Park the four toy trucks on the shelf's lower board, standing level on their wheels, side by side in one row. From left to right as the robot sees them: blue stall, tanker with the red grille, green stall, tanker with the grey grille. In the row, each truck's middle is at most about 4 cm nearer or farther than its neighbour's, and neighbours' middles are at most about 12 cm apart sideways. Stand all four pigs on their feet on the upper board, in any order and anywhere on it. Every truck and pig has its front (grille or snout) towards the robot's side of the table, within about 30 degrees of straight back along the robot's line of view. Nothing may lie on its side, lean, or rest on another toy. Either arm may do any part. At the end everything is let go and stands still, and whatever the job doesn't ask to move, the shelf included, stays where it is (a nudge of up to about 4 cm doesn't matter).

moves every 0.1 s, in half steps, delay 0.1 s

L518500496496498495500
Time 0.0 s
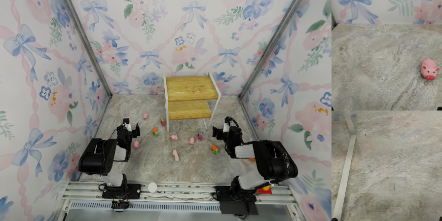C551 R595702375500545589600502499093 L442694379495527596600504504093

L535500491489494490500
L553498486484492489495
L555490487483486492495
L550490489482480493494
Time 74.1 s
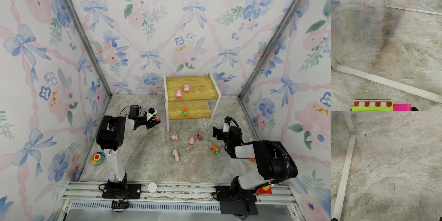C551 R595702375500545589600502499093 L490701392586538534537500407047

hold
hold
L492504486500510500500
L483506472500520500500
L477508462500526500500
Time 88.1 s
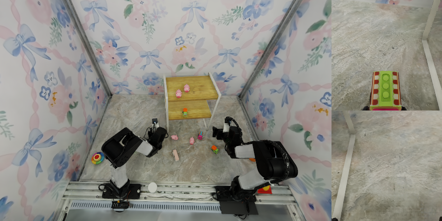C551 R595702375500545589600502499093 L485702380492539592599497510028

L524480455496496506500
L527474453499494503500
L541460449503494501500
L551452447506496499500
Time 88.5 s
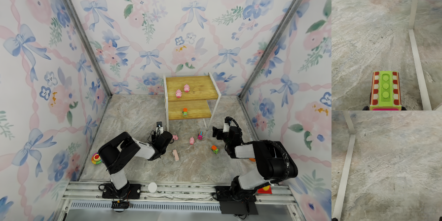C551 R595702375500545589600502499093 L492700370495541591600500505028

L550448454506494499500
L544448461504492500500
L546440471503492503500
L546436475503494503500
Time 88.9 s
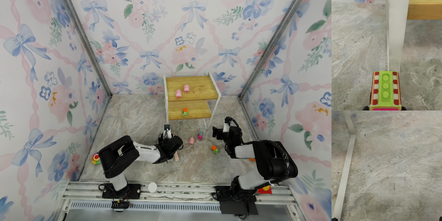C551 R595702375500545589600502499093 L504694363499540592600499502028

L543434483504494505500
L540436487502494505500
L541438495501494508500
L544444500502496510500
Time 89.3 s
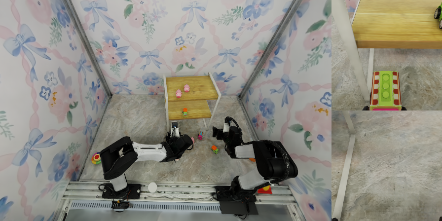C551 R595702375500545589600502499093 L515683361501537593600495501028

L545454504501498513500
L545458504499498513500
L552454508499500513500
L552452510501500513500
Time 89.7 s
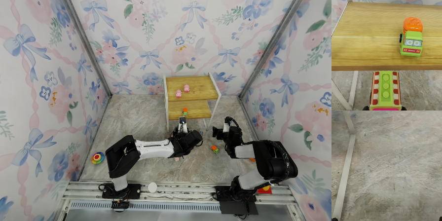C551 R595702375500545589600502499093 L526675363503537593600495499028

L551454512501500513500
L551458512501502513500
L549462513502502514500
L546464510502502514500
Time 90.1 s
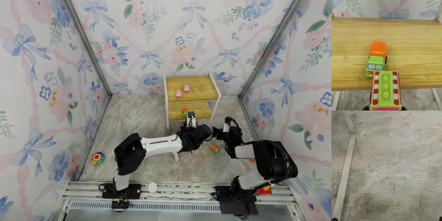C551 R595702375500545589600502499093 L537667366505535593600494498028

L539470509499502513500
L534474507499502513500
L524480505499502513500
L519486503499502512500
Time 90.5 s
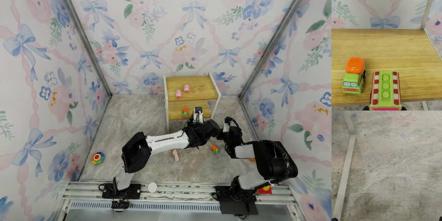C551 R595702375500545589600502499093 L544661369506534594600495496028

L510494498499502512500
L505496496498502510500
L499500494498500510500
L500498496499500507500
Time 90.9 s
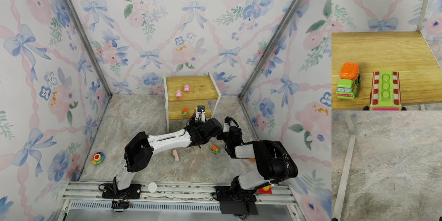C551 R595702375500545589600502499093 L546660370506534594600497495028

L500498496499500507500
L499498494499500507500
L499498494
L500498496
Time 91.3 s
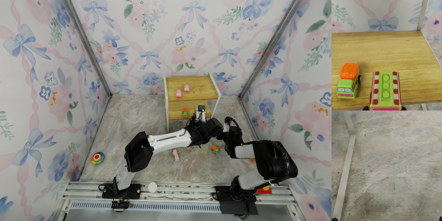C551 R595702375500545589600502499093 L546660370505535593600498495028

hold
hold
hold
hold
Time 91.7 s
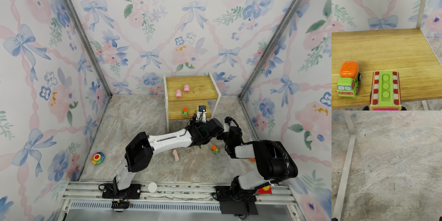C551 R595702375500545589600502499093 L547660369505536593600500495028

hold
L498496501
L500510515
L501524532
L502538549
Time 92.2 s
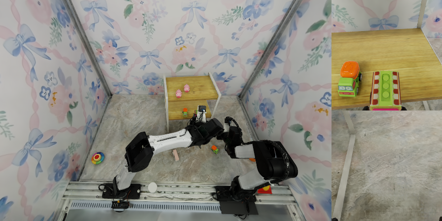C551 R595702375500545589600502499093 L547661369505536593600501495028

L500542559
L499536553
L503536542
L509536531500506496500
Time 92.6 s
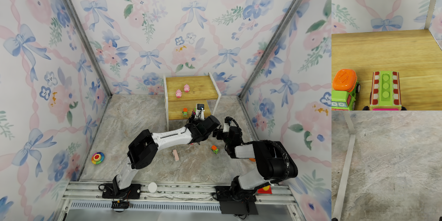C551 R595702375500545589600502499093 L546665377502535594600502497028

L510538528498506496500
L507534521498506496500
L504530520497504497500
L504526518498504496500
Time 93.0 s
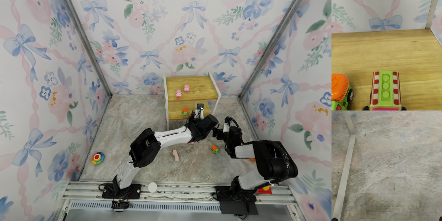C551 R595702375500545589600502499093 L547669381502534594600502497028

L504526518498504496500
L504526520498506496500
L504524520497504497500
L503526521497504497500
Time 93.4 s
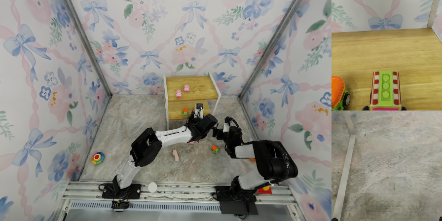C551 R595702375500545589600502499093 L547670382502534594600502497028

L505524515497504497500
L505514511498506495500
L506504508499506494500
L505502507499506492500
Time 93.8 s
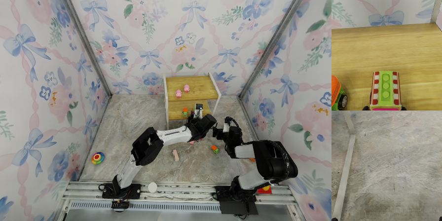C551 R595702375500545589600502499093 L547673384502535594600503497028

L503504507499504494500
L502504505499504494500
L500506504
L499506503
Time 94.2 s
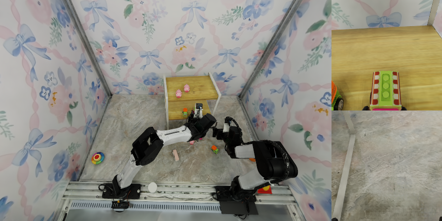C551 R595702375500545589600502499093 L547673385504534594600501496028

hold
hold
hold
hold
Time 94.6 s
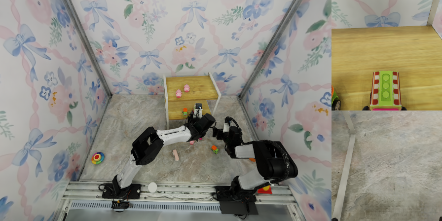C551 R595702375500545589600502499093 L548674385505534594600499495028

hold
hold
hold
hold
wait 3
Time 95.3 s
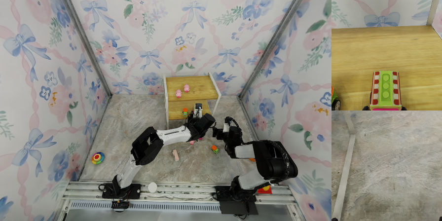C551 R595702375500545589600502499093 L548674385505534594600499495028

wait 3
L499500498499500503521
L499500498498500501521
L500498500500498500513
L503494501
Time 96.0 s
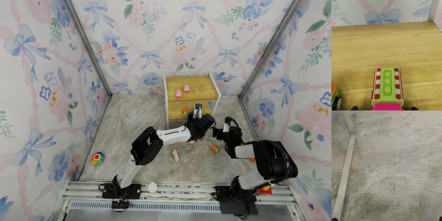C551 R595702375500545589600502499093 L547674385505536593600501495047

L503494501
L503494501
L501486488
L501480478
L501470452
L501462432504500498500
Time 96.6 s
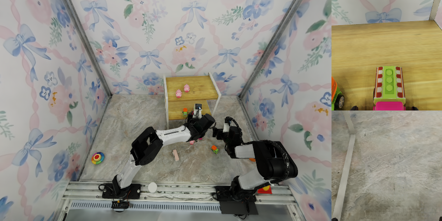C551 R595702375500545589600502499093 L547674384504537593600502495047

L497454414
L492450412504496494500
R487500486497502497500 L465456430501494493500
R475500474493504494500 L438466444499492494500
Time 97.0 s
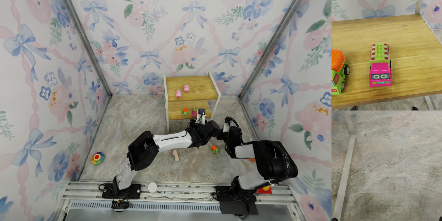C551 R595702375501545589600502498093 L548670370508538592600502491047

R456498454489508496495 L414480468497492497500
R447502438485510500495 L407486486496490495500
R448512431481516502493 L406492504496492495500
R454520431477522502500 L409502516493494494500
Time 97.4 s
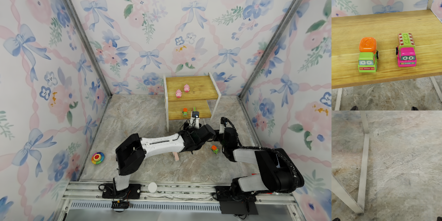C551 R587699372500545589600500500088 L538667363507540591600503492047

R478528444478520501500 L439502516496496495500
R479528446478524499500 L447500513495500493505
R473520448480526500500 L445504509493504494505
R449512448482526499495 L429506507493506494505
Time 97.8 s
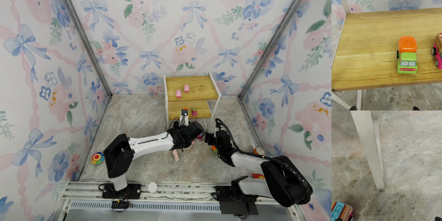C551 R577701362504553584600501494084 L523668365503545589600503496051

R444496457487530501495 L423498514495504493500
R449494459492534501494 L429494512497508493500
R457504456493536499500 L432494510497510493500
R462514449496534495495 L433498506499512494500
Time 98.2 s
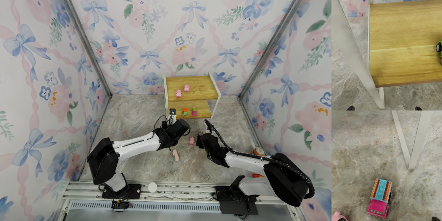C551 R562700356507558581599503489078 L507669366503550587600503495054

R464510448501530493500 L433496506499514494500
R465504450508528492495 L436496504502514495500
R466500452511526491500 L439492505502516495500
R469498455513524490500 L439492505504514494505
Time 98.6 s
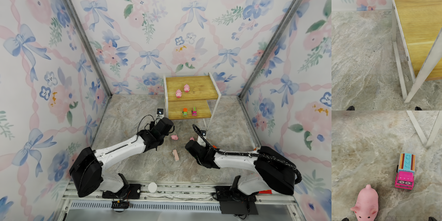C551 R550702348513559580598503482072 L492670366505553584600502493054

R474498457517522488500 L438494503504514494505
R486496463517520488500 L437494501505512496500
R492496466516516486500 L439496501505510496500
R502492475516514486495 L439496501507510497500
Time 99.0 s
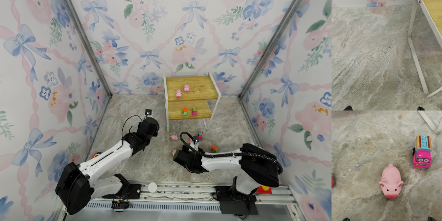C551 R541703341517555582597504477071 L478671365507555583600501491058

R505490481516512486495 L439500501507508497500
R514490487513510485500 L436500500508506499500
R519488494511506484500 L437498501508506499500
R523488497509504485500 L436496500508506499505
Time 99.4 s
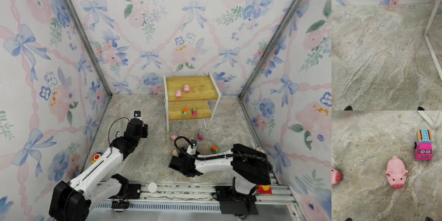C551 R538703338520552583596506473067 L463672363505554584600500493058

R522488499506502484500 L439498501508506499505
R519490498506502484500 L466498502506508499500
R519490498506502484500 L475500502507508501500
R514492498505502487500 L479500503507508501500
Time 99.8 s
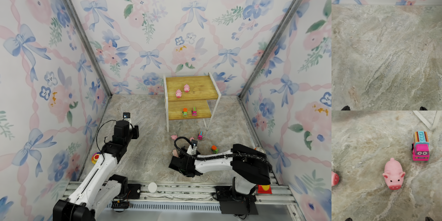C551 R539702338522550584596505472067 L451672362503553585600500497062

R511494500504500489500 L473498503507506501500
R506498499501500493500 L475494507509504500500
R504500500 L484492507509506500500
L488494507509506500500
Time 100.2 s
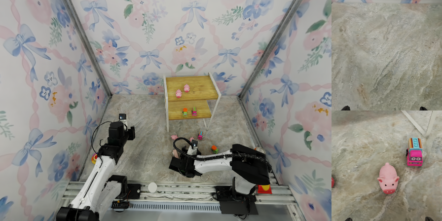C551 R540701338524547585596502471067 L445674361502554584600501498062

L491492508509506500500
L496490511509506500500
L496490511509506500500
L493490510509504500500
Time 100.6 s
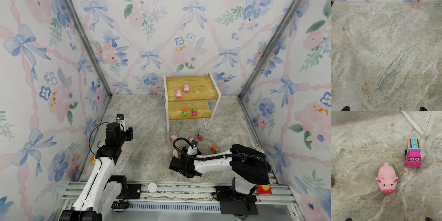C551 R541701338525547585596501471067 L443674360502553584600501498062

L489490509509504500500
L493490510509504500500
L499492512509504500500
L505492511508504499500
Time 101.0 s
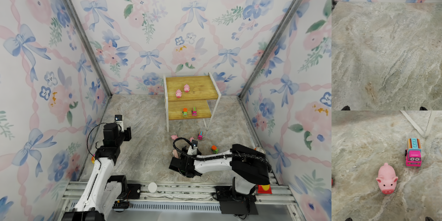C551 R541701338525547585596501471067 L441674360501553585600501498062

L506490513508504499500
L504488514509504500500
L504488514509504500500
L501488513509504500500
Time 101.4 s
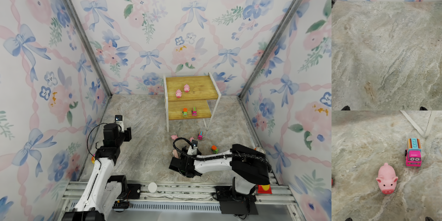C551 R541701338525547585596501471067 L441675360502553585600500497062

L501488513509502500500
L500488511506500499500
L501492506
L502494504
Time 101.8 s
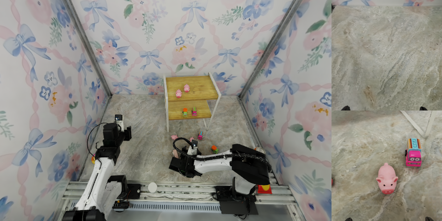C551 R541701338525547585596501472067 L441674361503551586600500496062

L501496502
hold
hold
hold
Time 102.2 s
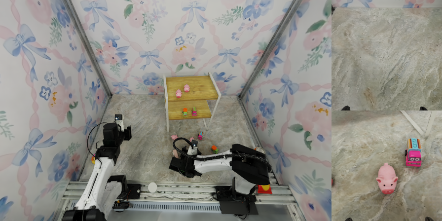C551 R541701338525547585596501472067 L441673361503550586600500496062

R503504507
R505506515500498500500
R509508525
R515512528
R515512528500496500500
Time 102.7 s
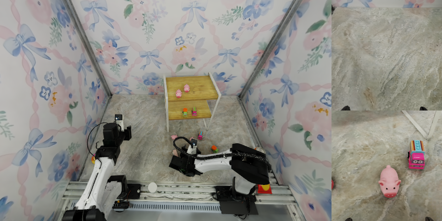C551 R541702341524547585596500472067 L441673361503550586600500496062

R509508526499494503500
R507508525500494504500
R503504527501494506500
R501504528501494508500
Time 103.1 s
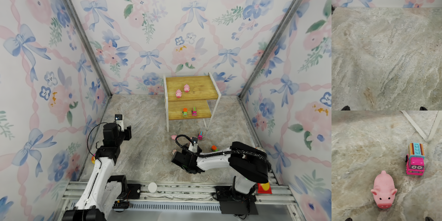C551 R543705344525547585596497473067 L441673361503550586600500496062

R501506528501494508500
R501508528503494507500
R499512529503494507500
R499518529502494505500
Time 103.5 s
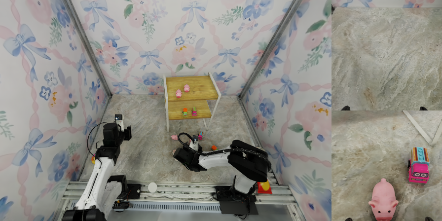C551 R545706349523547585597498475067 L441673361503550586600500496062

R500524526501494506500
R499522518500496504500
R497518514501496506500
R494516511501498506500
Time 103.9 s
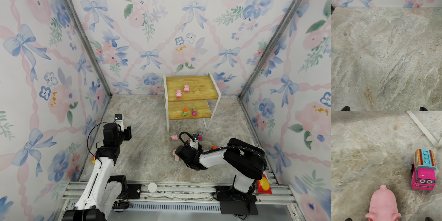C551 R545710352522547586597498476067 L441673361503550586600500497062

R499518512501498506500
R502518510
R502518510501498506500
R502518510
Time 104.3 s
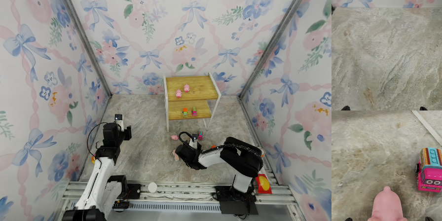C551 R545712354521547586597498477067 L441673361503550586600500497062

R501516508
R501510506502500505495
R499504503502500505495
R501502502502500505491
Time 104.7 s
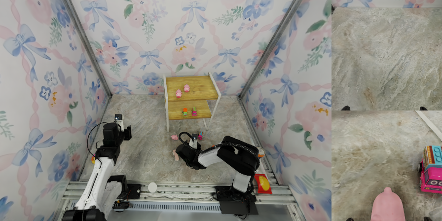C551 R545714355521547586597498477063 L441673361503550586600500497062

R503502501502500504491
R503502501500500504491
R503502501500500504491
R502502499499500503491
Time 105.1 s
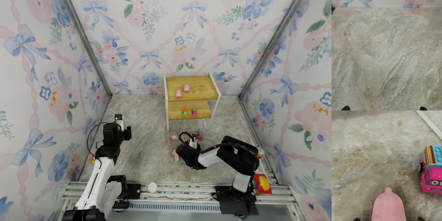C551 R545714355521547586597499477051 L441673361503550586600500497062

R500500500501500502491
R500500500501500502491
R500500500501500502491
R500500500500500500491
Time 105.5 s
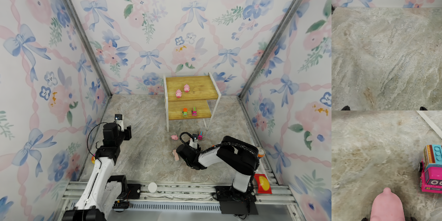C551 R545714355520547586597500477037 L441673361503550586600500497062

R500500500500500500491
R500500500500500500491
R500500500500500500491
R500500500500500500491
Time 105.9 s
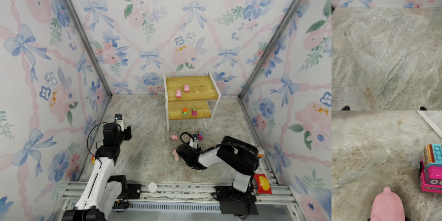C551 R545714355520547586597501477028 L441673361503550586600500497062

R500498500500500500495
R500500500500500500495
R500500500500500500495
R500498500500500500506
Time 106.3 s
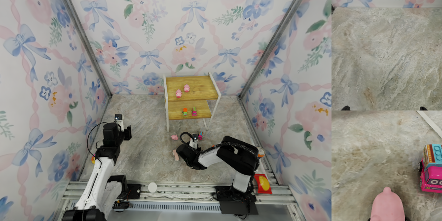C551 R545714355520547586597501477028 L441673361503550586600500497062

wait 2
R499480498
R499462498
R501430497
R498404496501498502500
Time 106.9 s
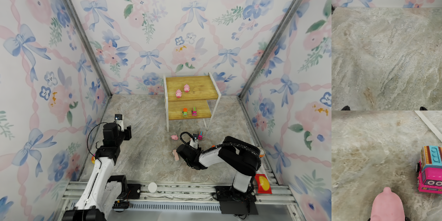C551 R546712355520547586597500477028 L441673361503550586600500497062

R504380505500494500500
R511368510497490499500
R522362516496488495500
R527362521492486492500
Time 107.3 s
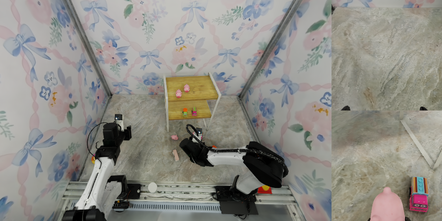C551 R547694356517546587598504479028 L441673361503550586600500497062

R525364517492486491500
R522364515492484491500
R520364506492486491500
R520362500490488491500
